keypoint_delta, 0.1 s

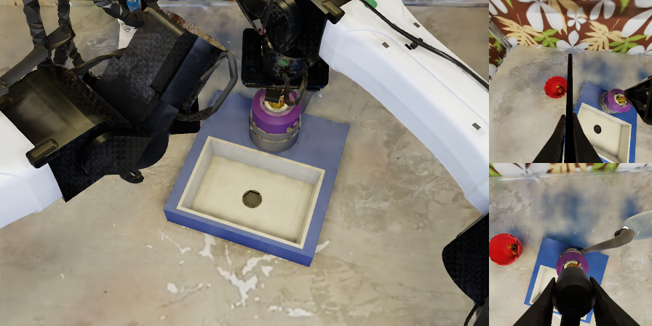R 50 506 411, 1 90 43, 100 1 -4, 46. L -103 454 350, -7 65 76, 100 1 8, 10. Camera 696, 0 88 48, 100 0 0

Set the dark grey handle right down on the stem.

R499502500547502496456500500 L500500500490500499510500501
